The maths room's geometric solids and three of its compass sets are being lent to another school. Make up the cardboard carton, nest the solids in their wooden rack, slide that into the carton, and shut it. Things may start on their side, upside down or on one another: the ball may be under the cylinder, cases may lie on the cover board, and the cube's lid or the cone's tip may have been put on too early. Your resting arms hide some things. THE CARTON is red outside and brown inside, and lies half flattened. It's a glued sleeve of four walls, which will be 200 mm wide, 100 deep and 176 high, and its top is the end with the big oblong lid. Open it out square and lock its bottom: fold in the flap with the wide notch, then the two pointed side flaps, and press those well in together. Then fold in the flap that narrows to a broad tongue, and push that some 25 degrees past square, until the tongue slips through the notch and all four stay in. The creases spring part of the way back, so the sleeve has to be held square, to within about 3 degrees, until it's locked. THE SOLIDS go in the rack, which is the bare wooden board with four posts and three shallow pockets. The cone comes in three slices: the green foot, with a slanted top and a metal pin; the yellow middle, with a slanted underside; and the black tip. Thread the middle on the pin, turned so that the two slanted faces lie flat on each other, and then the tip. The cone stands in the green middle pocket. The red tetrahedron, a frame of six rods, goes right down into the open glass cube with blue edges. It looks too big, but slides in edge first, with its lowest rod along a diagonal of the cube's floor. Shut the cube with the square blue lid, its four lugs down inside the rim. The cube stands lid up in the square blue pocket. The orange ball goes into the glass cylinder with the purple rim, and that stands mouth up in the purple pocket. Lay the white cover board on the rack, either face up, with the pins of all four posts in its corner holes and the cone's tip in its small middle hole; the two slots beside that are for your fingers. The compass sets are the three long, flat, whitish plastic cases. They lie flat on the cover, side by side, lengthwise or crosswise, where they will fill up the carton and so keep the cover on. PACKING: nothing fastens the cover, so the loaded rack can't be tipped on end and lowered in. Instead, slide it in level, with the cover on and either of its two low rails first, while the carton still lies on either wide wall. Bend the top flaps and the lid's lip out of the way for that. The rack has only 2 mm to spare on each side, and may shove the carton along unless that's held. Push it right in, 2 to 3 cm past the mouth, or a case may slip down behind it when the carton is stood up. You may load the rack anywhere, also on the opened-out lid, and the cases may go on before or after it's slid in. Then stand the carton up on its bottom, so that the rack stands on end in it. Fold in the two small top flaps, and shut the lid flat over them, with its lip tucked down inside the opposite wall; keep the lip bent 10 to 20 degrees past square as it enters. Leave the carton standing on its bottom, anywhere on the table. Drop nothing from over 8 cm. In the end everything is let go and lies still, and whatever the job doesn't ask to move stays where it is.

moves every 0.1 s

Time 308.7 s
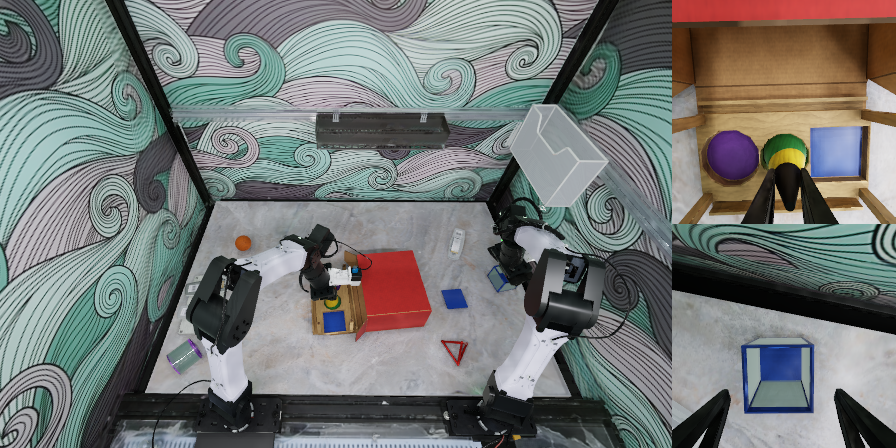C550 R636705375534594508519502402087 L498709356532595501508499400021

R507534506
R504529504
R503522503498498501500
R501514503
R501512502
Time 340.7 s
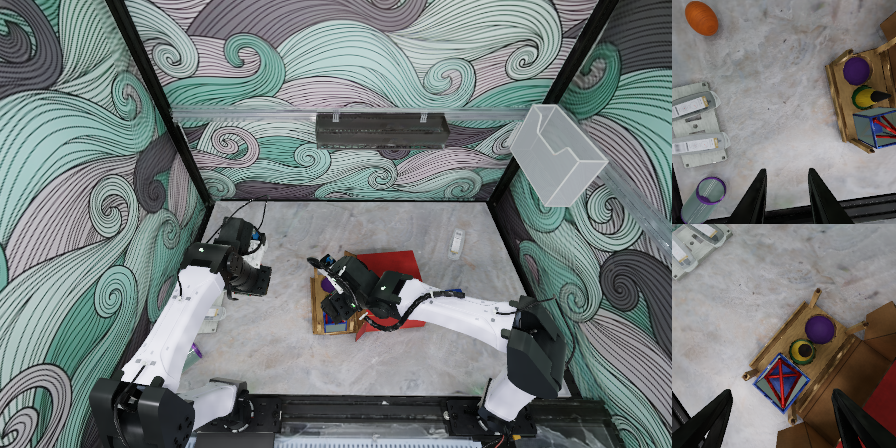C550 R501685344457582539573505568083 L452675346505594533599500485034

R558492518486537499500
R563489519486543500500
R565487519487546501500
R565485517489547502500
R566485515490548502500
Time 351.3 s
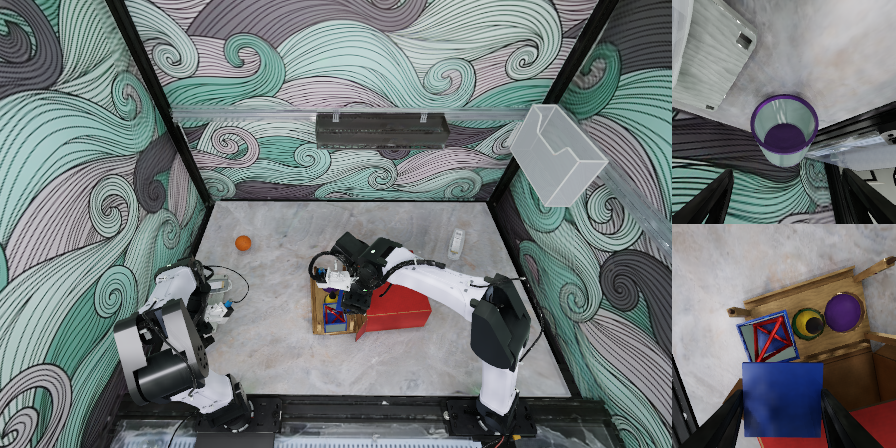C550 R507693343471596504515500599063 L402702317463586465569500428088

R456516491506467512490
R469517494503479508490
R478521495500487505490
R484514496499492504490
R486507496499495505490
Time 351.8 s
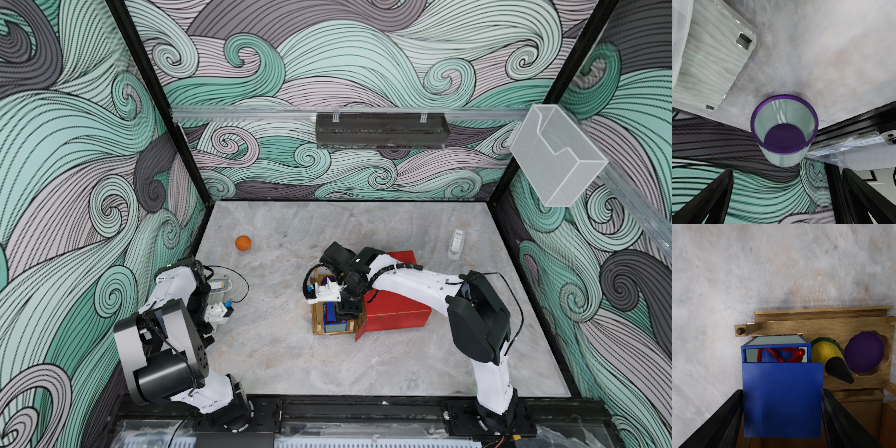C550 R501702342470595500495499600063 L402702317463586465569500428088

R487498496499496506490
R487495496500497507490
R487495496499498507490
R487496496499498507490
R489496496499498505490
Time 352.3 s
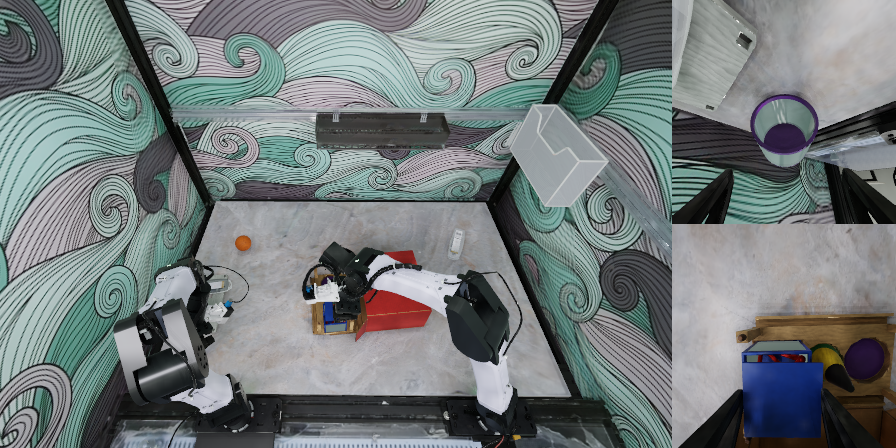C550 R500702342468595499493499600063 L402702317463586465569500428088

R493497497500499504490
R496498498
hold
R500497501
R500496501
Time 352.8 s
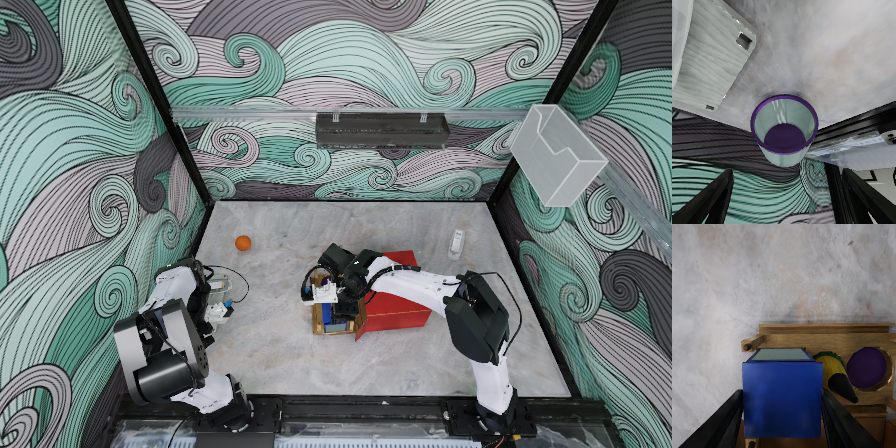C550 R498702341465594498492499600063 L402702317463586465569500428088

R501497500
R501497500
R501497500
R501497501
R501497501
R501497500
R501498500
hold
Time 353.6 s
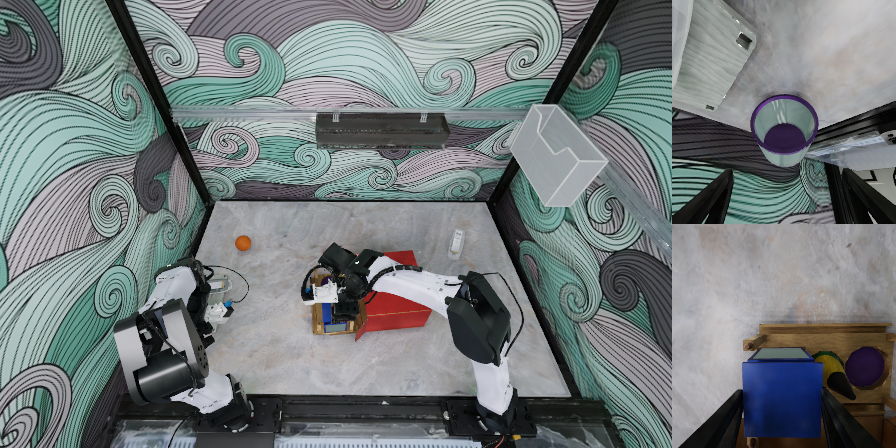C550 R498701341464593498492499600063 L402702317463586465569500428088

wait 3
R501503500499500498490
R502506500
R502507500499499497490
R502509500499499497490
R502510500499499497490
R502511500498500497490
R503512500498500496490
R503512500498500496490
R502512500498500496490
R502512500498499497490
R502512500498499497490
R502511500499500497490
R501506501
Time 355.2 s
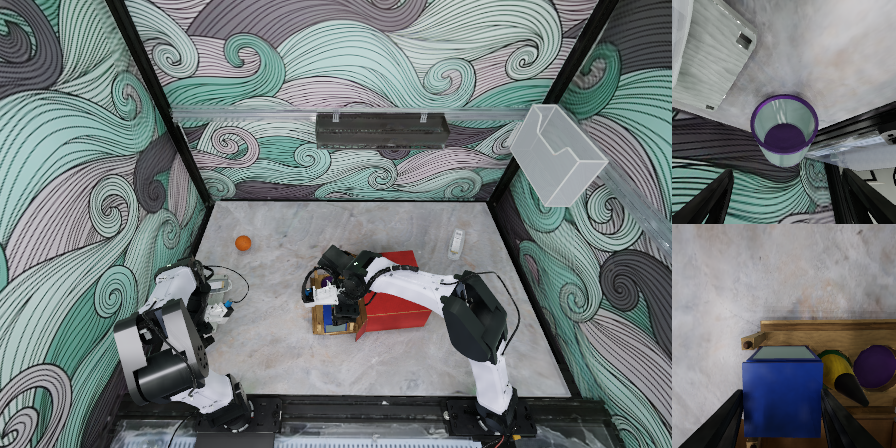C550 R498704341467594496492501600063 L403702317463586465569500428088

R500501501
hold
hold
L497508498
L493517496
L491522495
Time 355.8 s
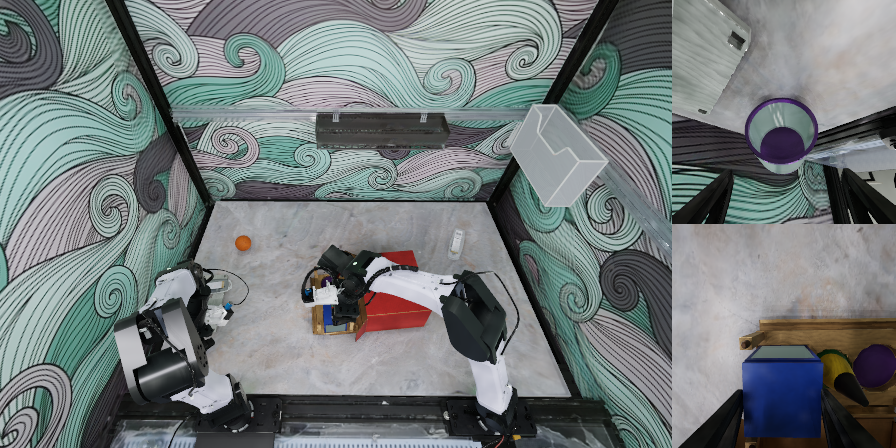C550 R499704341468595497492501600063 L402705315464586464570500429088

L490522497
L489520500
L489519500502502501500
L491512501502502501500
L493506503501502502500
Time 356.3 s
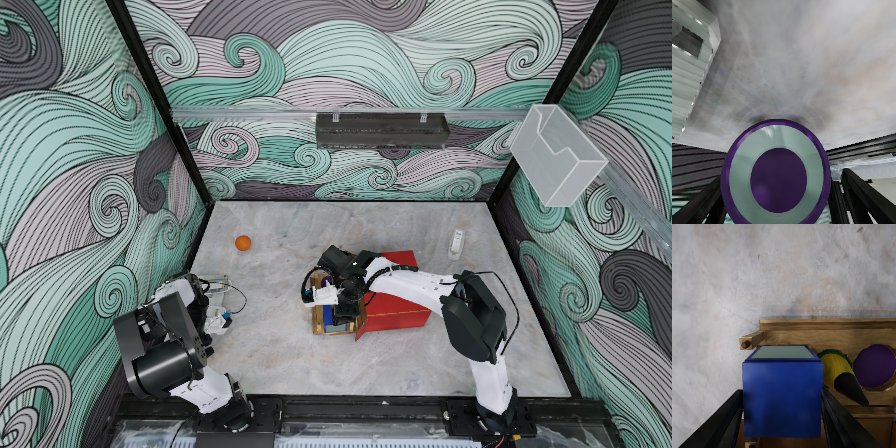C550 R499704341468595497492501600063 L400713313465586463571499430088

L494501505501503502500
L496500503
L496499502
L497499501
L498499500
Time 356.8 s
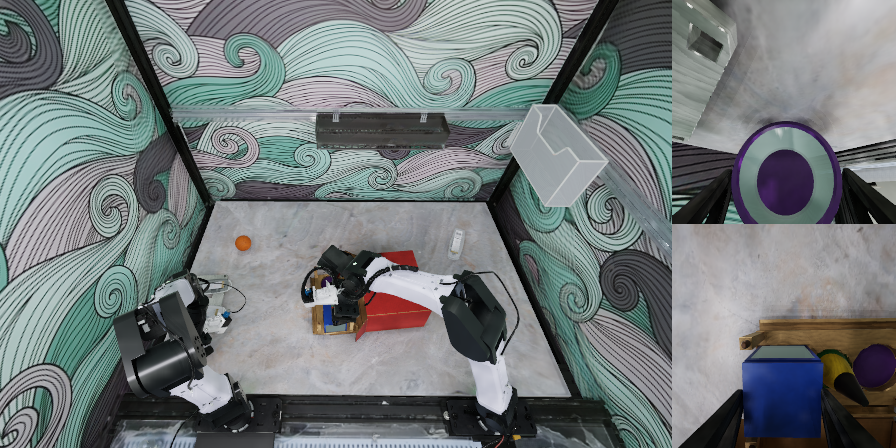C550 R499704341468595497492501600063 L399713314463586465570501429088

L498499500
hold
hold
hold
hold
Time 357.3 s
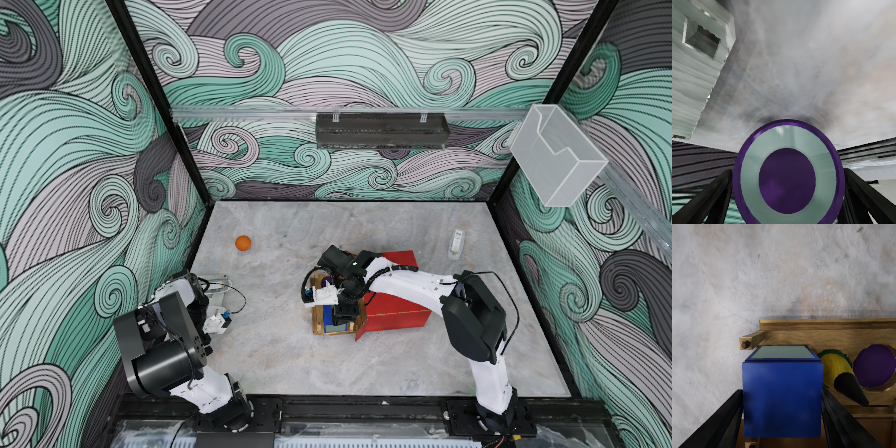C550 R499704341468595497492501600063 L399713314462586465569501428088

R500500500500500500514 L500500500500499500468
R500500501500500500514 L500500500500499500468
R499500500500500500511 L500500500500499500483
L500499500501499500494
L500499500501500500494
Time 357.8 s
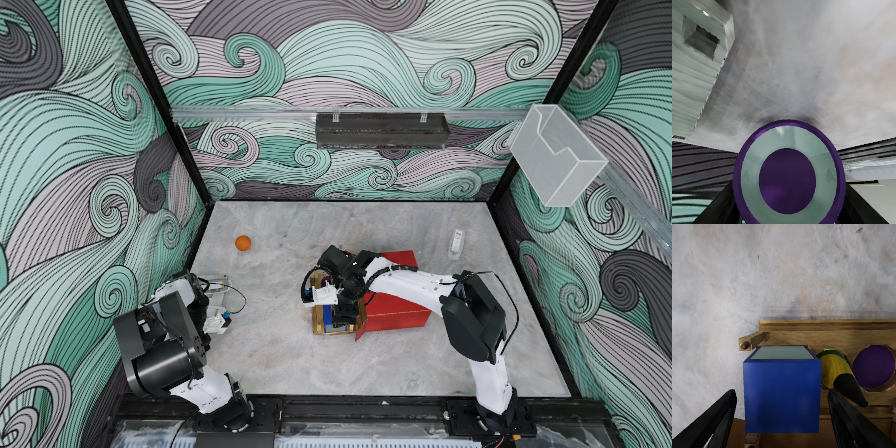C550 R498704341468595497492500600076 L399713314462586465569500428063

L500499500501500500494
L500500500500500500504
hold
R500487501501500503500
R499473501503500505500
R505454502505502507500
R511435503507505509500
R527418507506513508500 L499486502506500503500
R542414510503521505500 L498473504512499506500
R565435515499532501500 L501458509518501507500
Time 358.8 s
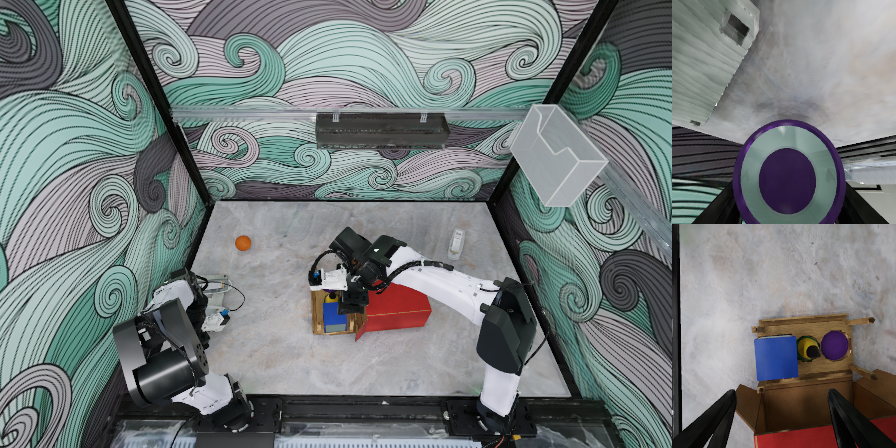C550 R504681343460591507503493600076 L398709316459586471569509428063

R582460514496540498500 L506450511520502505500
R594485508494545496500 L525448522516508494500
R597498504493547496500 L540447535513513484500
R595502503494548498500 L551460542511517477500
R592500503496548499500 L556475537509517474500
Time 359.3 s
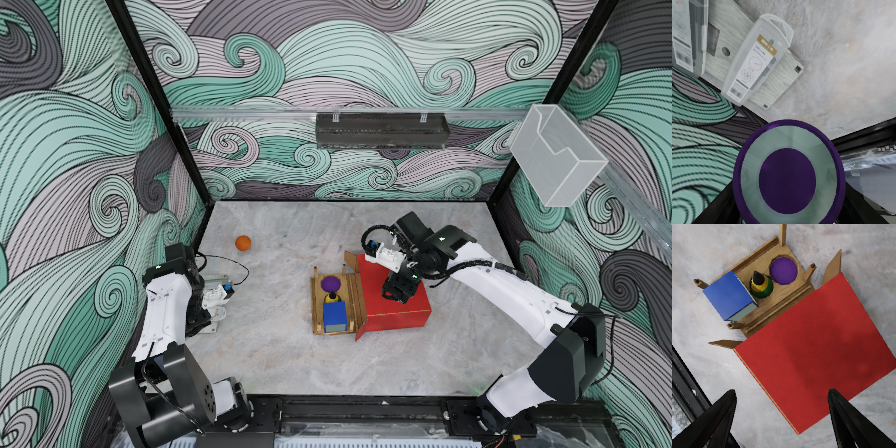C550 R539674348471593522555498583076 L407689328464593497561521424063

R591499500497548500500 L554492528505516475490
R589499497498548501500 L551498526504515476504
R586500493498547501500 L558498535507518474500
R583501490498546501500 L568496545510521470500
R571502489499540500500 L579494553512525466500
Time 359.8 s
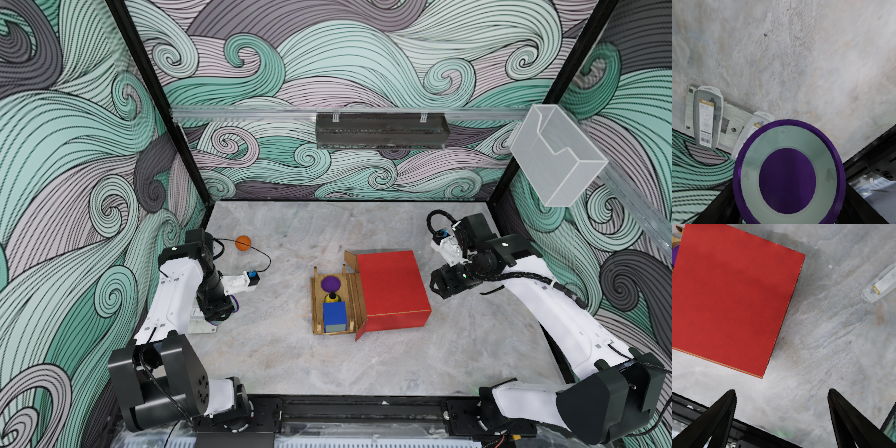C550 R574674349487594533593500537076 L427689339493600505547508412063

R560502488499535500500 L585493556513526463500
R537502490499522500500 L589492556514526461500
R519502492499512500500 L592490555515526459500
R507503493499506500500 L594487553514527458500
R505503494500504500500 L596484552514527457500
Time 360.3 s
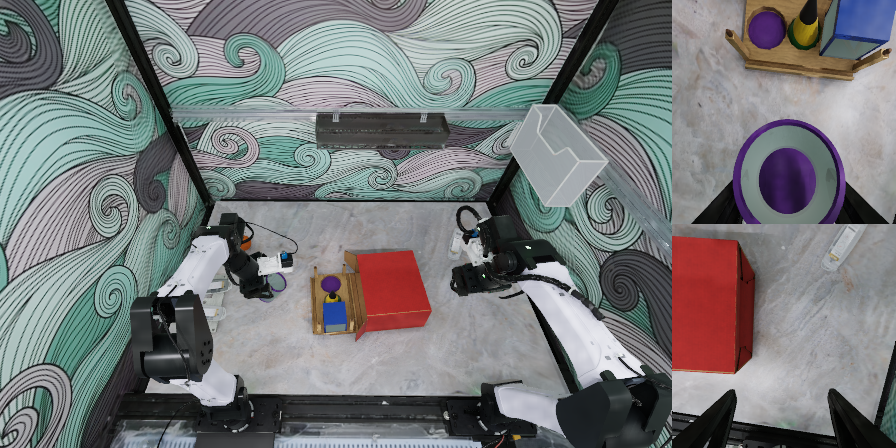C550 R585673348494594534599501515076 L454691354533594508523500403063

R504502494500503500500 L596482550514527456500
R504502494 L597481545513527455500
R504501496 L587479538511524457500
R503500498 L579477532510522460500
R502500499 L558480522507516468500
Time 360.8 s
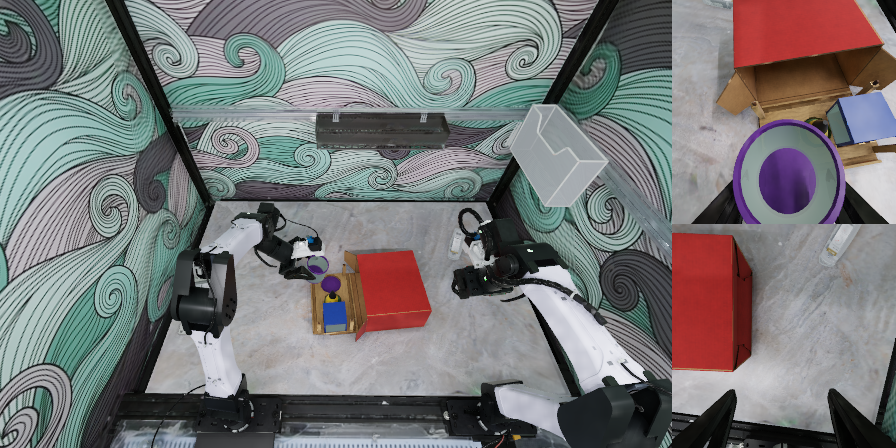C550 R585674346495594534599501513076 L487693371572569497492504400063

L543485515504512475500
L527498508500507482500
L518509505496504487490
L514520501492503491504
L512527499490503492500
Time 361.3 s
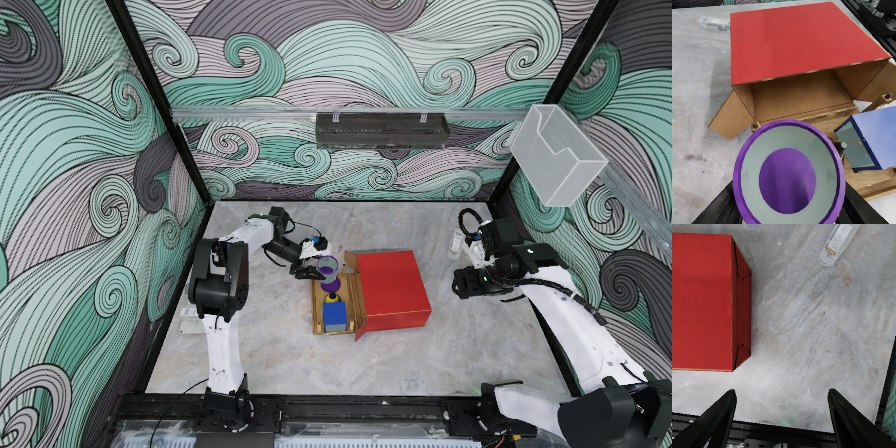C550 R586674346495594534599501513076 L493700372579561488487498401063

L511528498490502493500
L511526497491502493500
L511511499495501493500
L511499501499501492500
L511492502501501493490
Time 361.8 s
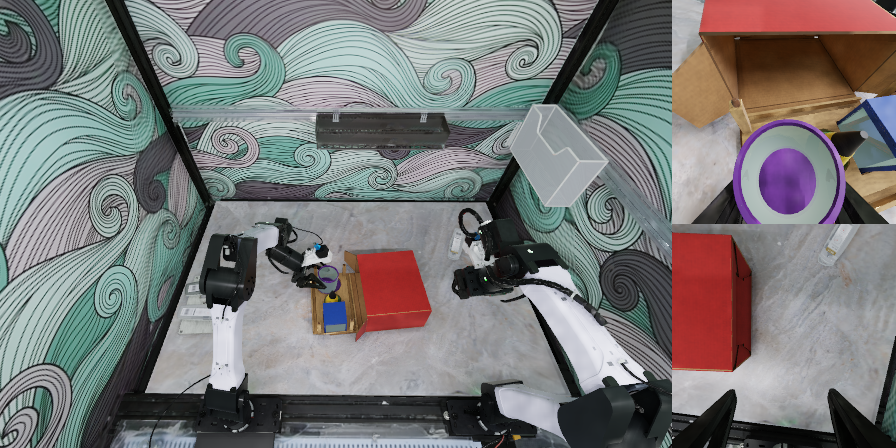C550 R586674346495594534599501513076 L493710371578559482487488402064

L510492502501501493490
L510493502500501493504
L510492502500501493500
L510493502500501493500
L508493501501501495500
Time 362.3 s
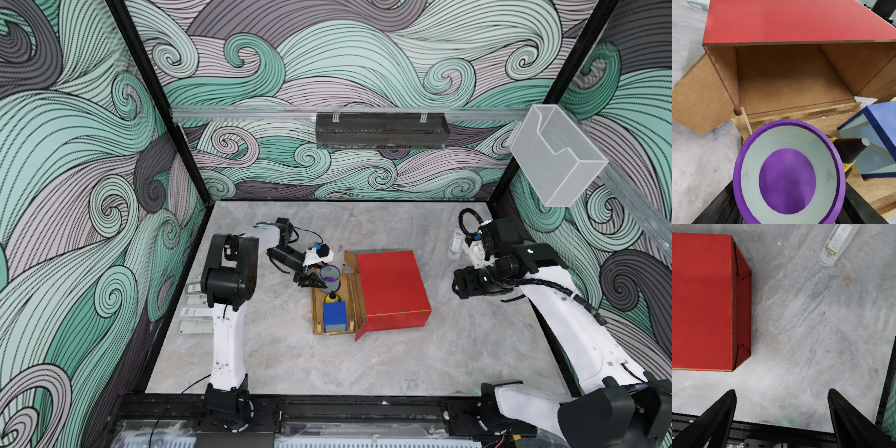C550 R586674346495594534599501513076 L495709371580556481486488402063

L505495501501501496500
L502497501
L500498501
hold
L498501500
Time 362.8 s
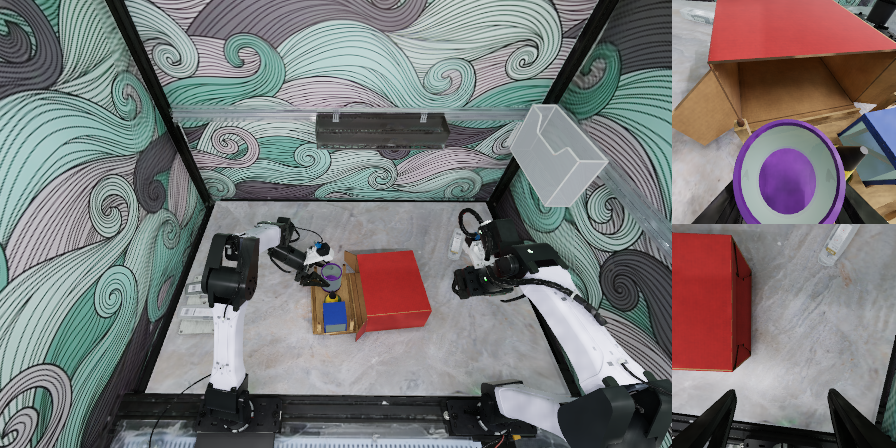C550 R586674346495594534599501513076 L496708371582554481485490402063

L498501500
L499501500
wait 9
L498503501500500502500
L497505502502500503500
L498506502502500503500
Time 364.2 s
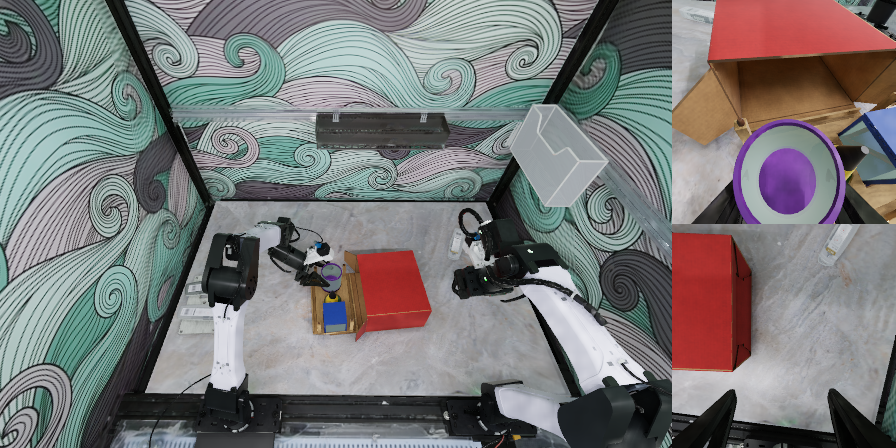C550 R586674346495594534599501513076 L496708371582554481484490402063

L498507502502500503500
L498507502
L498507502
L499506502
L499505502
L499505502
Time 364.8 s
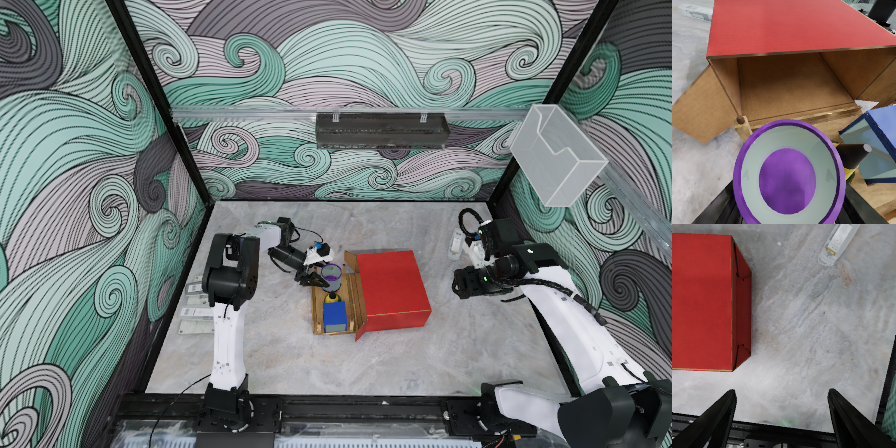C550 R586674346495594534599501513076 L496709372581555481484490402063

L498505502
L499505501
L499504500
L499503499
L499502498
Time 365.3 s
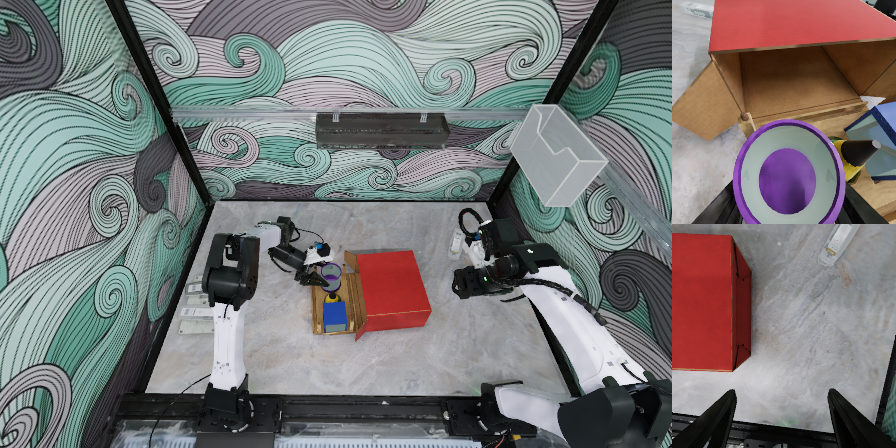C550 R586674346495594534599501513076 L495710373581557483485492402063

L500502497
L500501498
hold
hold
hold
L501499501500500499490
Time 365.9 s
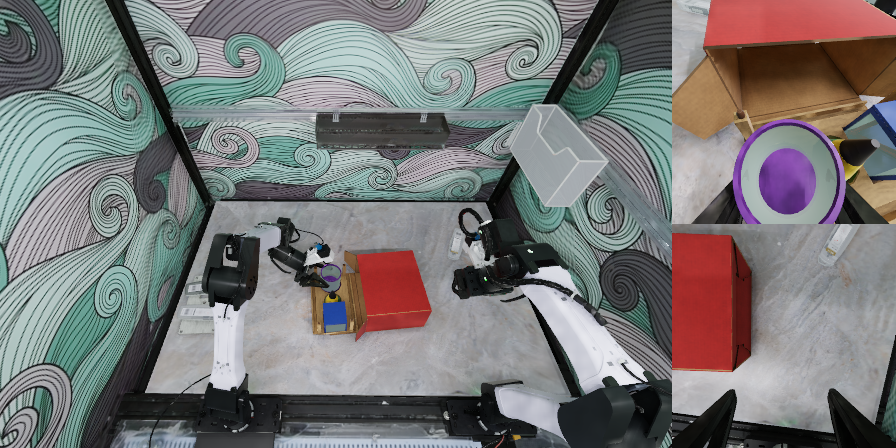C550 R586674346495594534599501513076 L495710372581557482485491402063

L501499502501500498504
L502499503
L502499503502500497500
L503498504502500497500
L503498504502500497500
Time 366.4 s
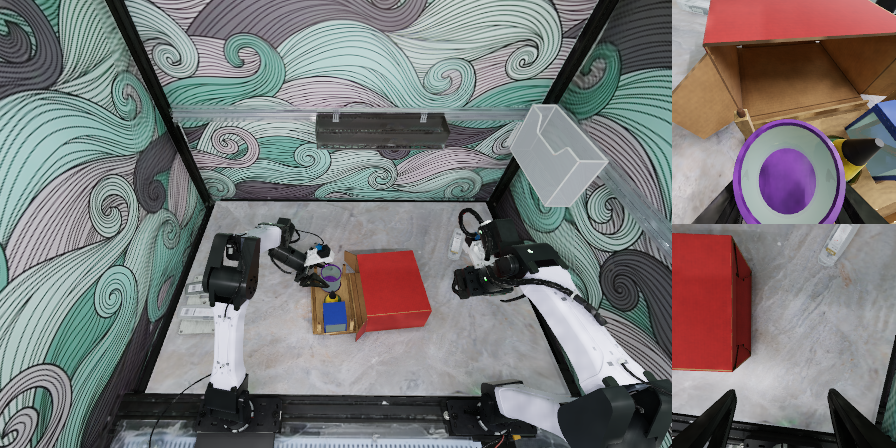C550 R586674346495594534599501513076 L495711372581557483485491402063

L503500503502500497500
L502501502
L502502502501500498500
L501503501
L501503501
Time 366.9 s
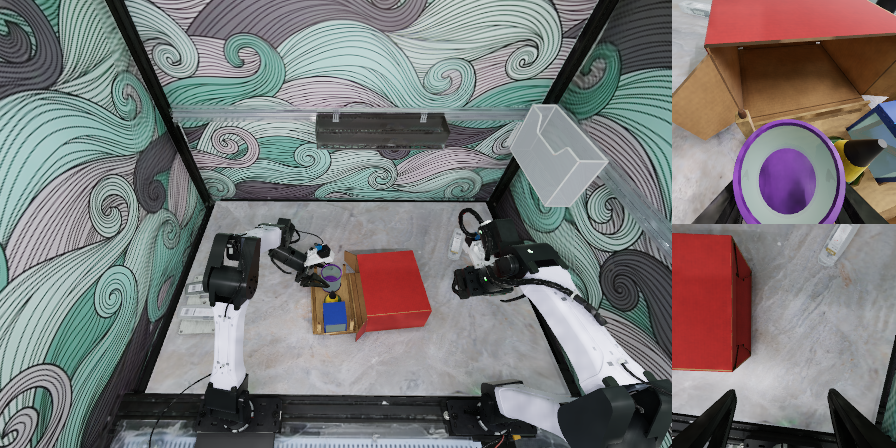C550 R586674346495594534599501513076 L496711373581556483485492402063

L501502501
L501502501
L501502501
L501502501
L501500500500501500490
L500499500500500500504
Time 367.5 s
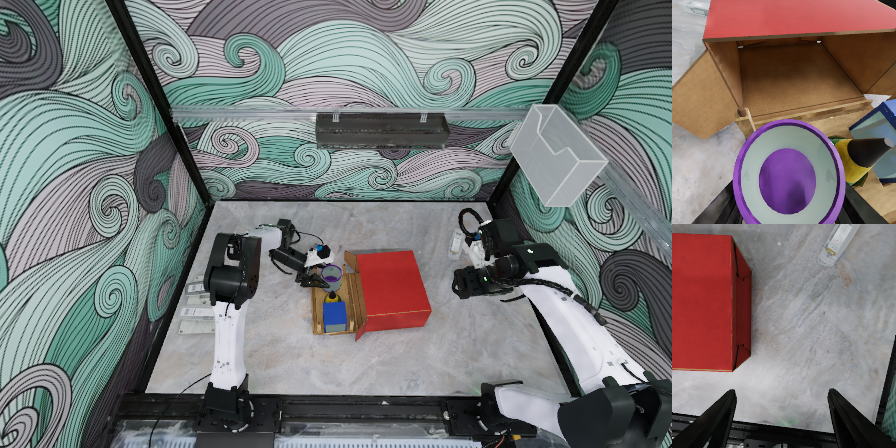C550 R586674346495594534599501513076 L496712373582555483485492402063

hold
L500499500500500500514
L500499500500500500514
L500499500500500500510
hold
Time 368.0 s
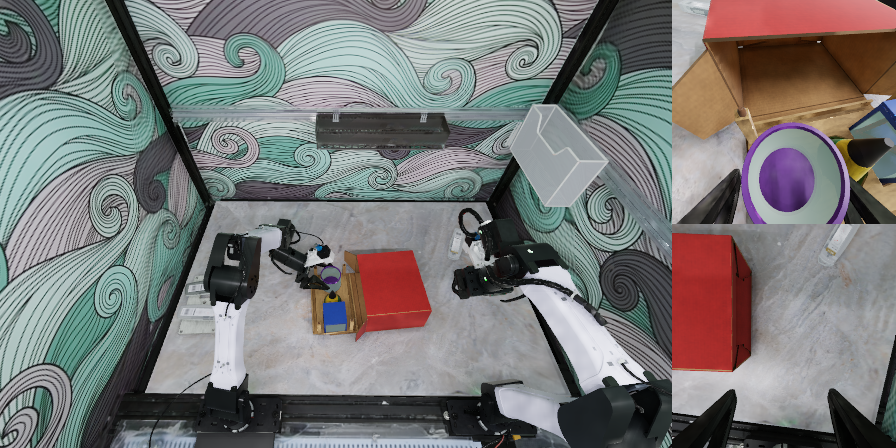C550 R586674346495594534599501513076 L496712373582555483485492402076

hold
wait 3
L492490502
L484481503
L478465505
L473453505
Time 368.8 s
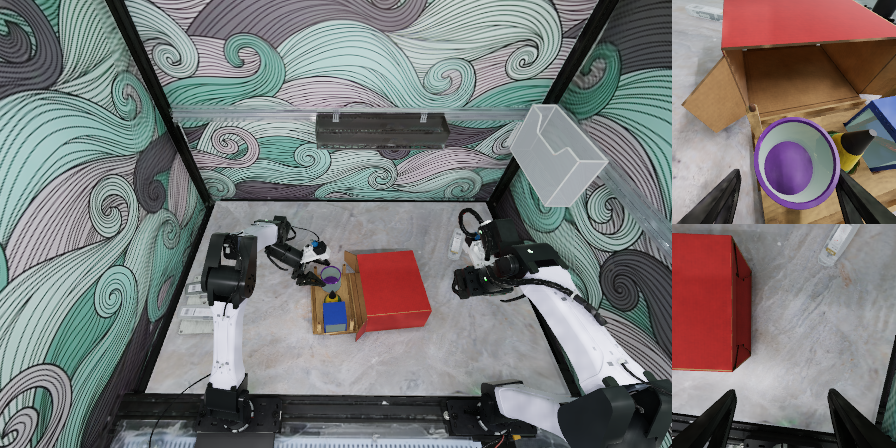C550 R586674346495594534599501513076 L492708375582555483485492401076

L458457511497491508507
L445465515494483515507
L431478521492472522500
L423487527491465526500
L421493530491460526500
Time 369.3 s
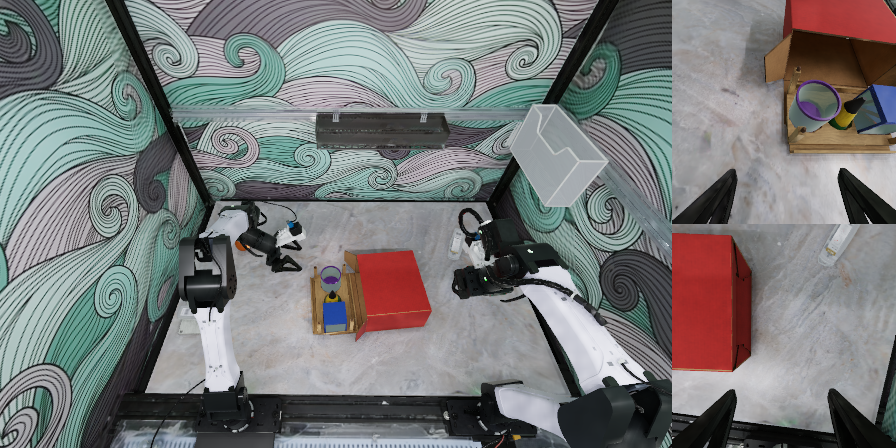C550 R586674346495594534599501513076 L470699383574568500515484402083

L421498533493457526500
L421499534495454524500
L420498534497452522500
L419497533499450519500
L418495534501449518500
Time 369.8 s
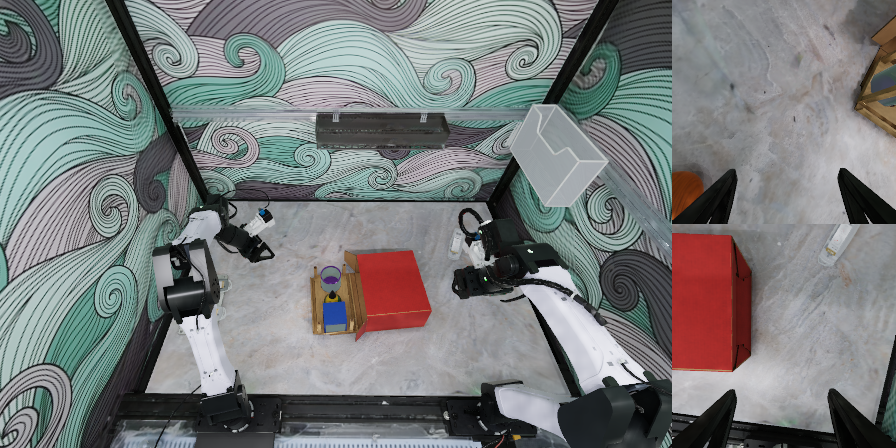C550 R586674346495594534599501513076 L442701394547584526567485427083

L420493532504449515500
L423491531506450514500
L441497529507461512500
L457503528508471510500
L474501522507483507500
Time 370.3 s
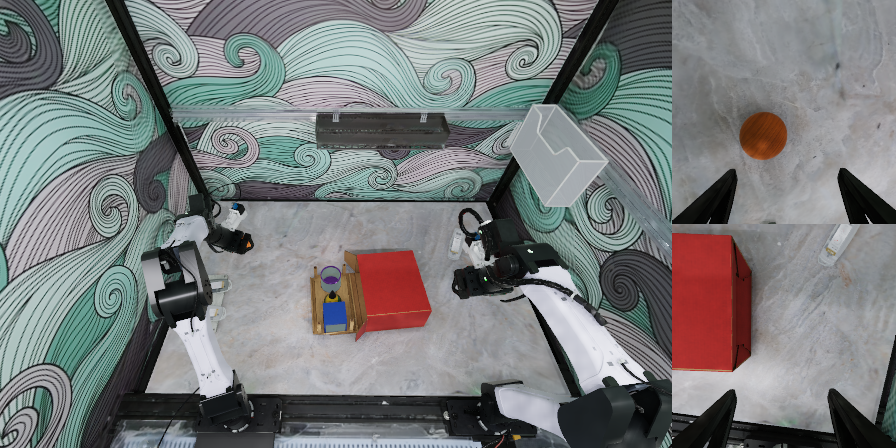C550 R586674346495594534599501513076 L421704402521588543594495466083

L482501515505489506500
L487500511504493505500
L489501508503495505500
L490501507502496504500
L491502505502497504500
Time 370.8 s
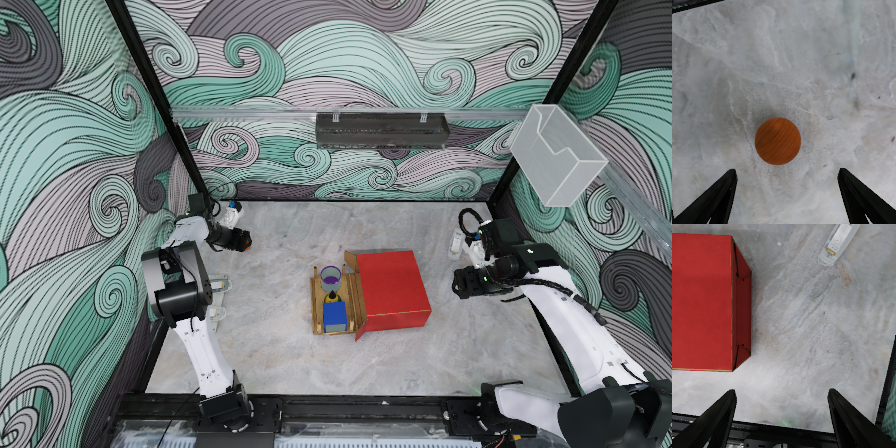C550 R586674346495594534599501513076 L419703404516587546596498471083

L493502504501498503500
L495502503
L497501502
hold
hold
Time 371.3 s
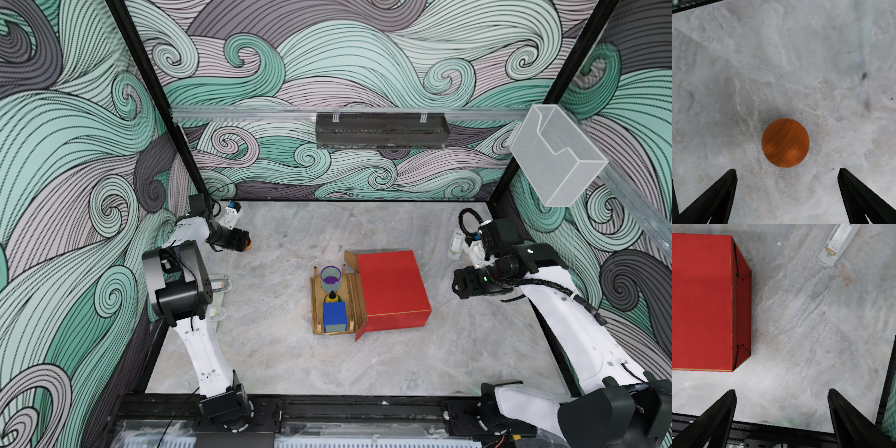C550 R586674346495594534599501513076 L418704405513587547596500473083

L500498501
L500498501
L500498501
L500498501
L500498501
L500498501
L500498501
L500498501
L500498501
L500498501
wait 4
L501509503
L502517507
L502523510
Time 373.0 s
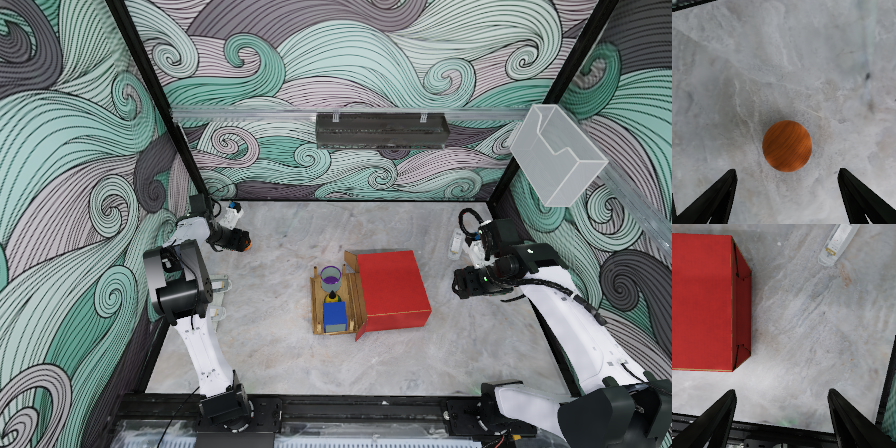C550 R586674346495594534599501513076 L418707406513588546596500473083

L503524511
L503520512
L503516514503499501500
L503510511503500501500
L504505508
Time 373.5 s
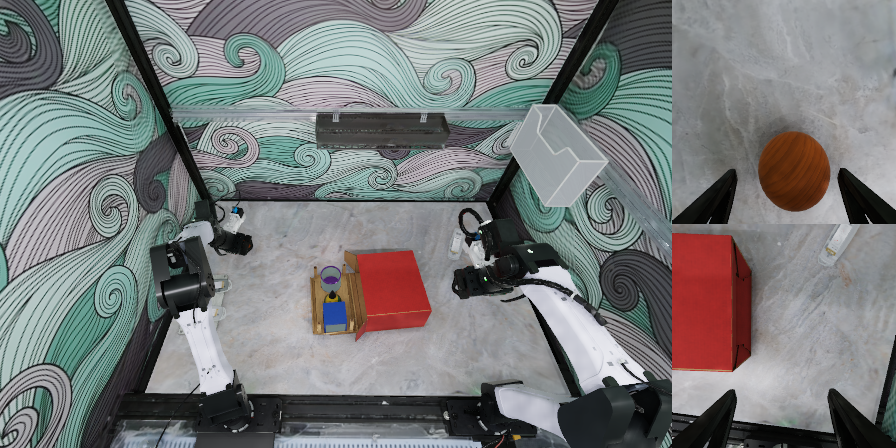C550 R586674346495594534599501513076 L417715409514588546596499473083

L504501506
L503499504
L503500503
L503500502
L502501501
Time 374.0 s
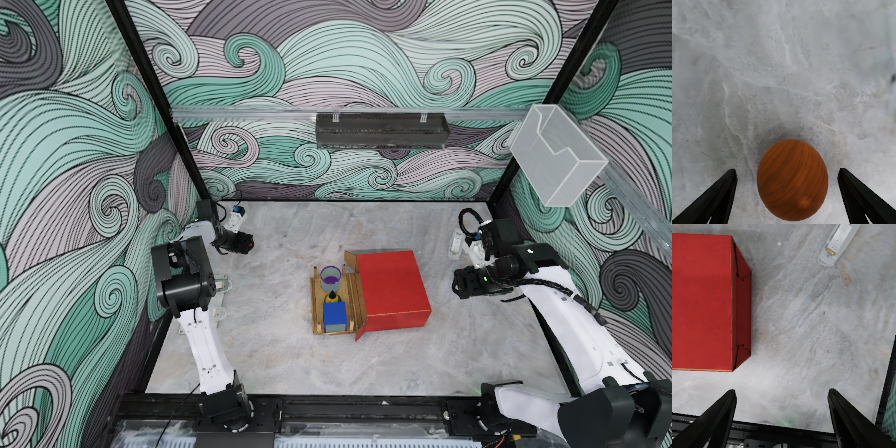C550 R586674346495594534599501513076 L418714410514587548596500473083

hold
L499502499
L499502498
L499502498
L500502498
L500502498
L500502498
L500502498
L500502498
L500502498
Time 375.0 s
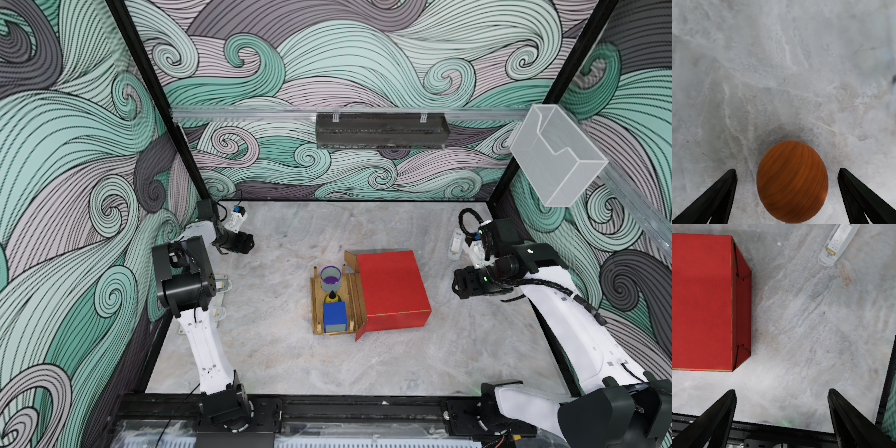C550 R586674346495594534599501513076 L418715410513587548596501473083

hold
hold
hold
hold
L500499500500500500465
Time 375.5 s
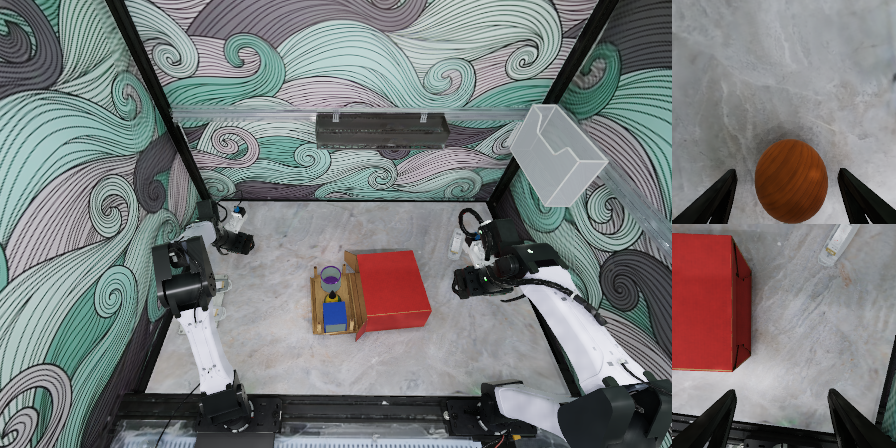C550 R586674346495594534599501513076 L418715410513587548596500473075

L500499500500500500465
L500499500500500500482
L500499500500500500494
L500499500500500500494
L500500500500500500494
L500499500500500500504
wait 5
L500486501503500500500
L500473502505500501500
L506454501507501502500
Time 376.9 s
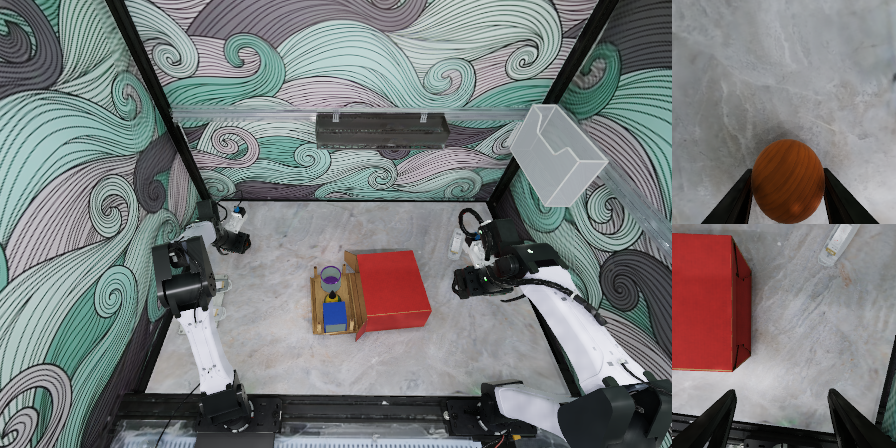C550 R586674346495594534599501513076 L418715410513587547596500473055

L513435499508503503500
L532421493506507503500
L550419487502511503500
L568438479497515503500
L577459470493517503500
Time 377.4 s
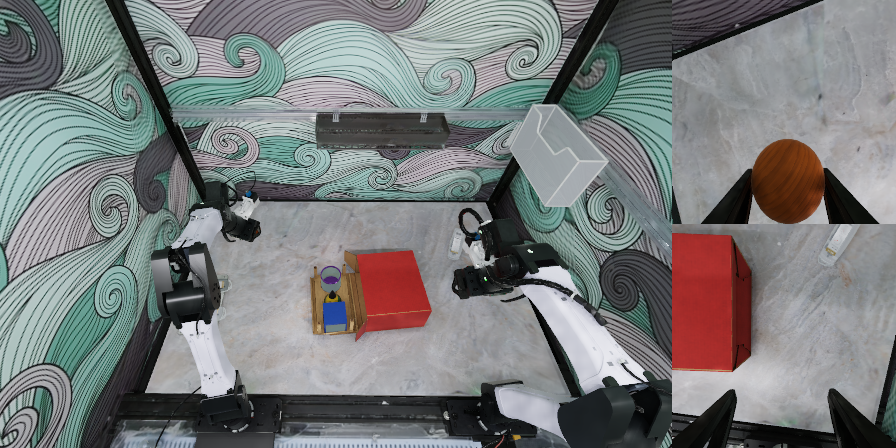C550 R586674346495594534599501513076 L435693406517586547592504461055

L578479461490518504500
L576488457490518505500
L573490455491518506500
L571490453491518507500
L563489456493516507500
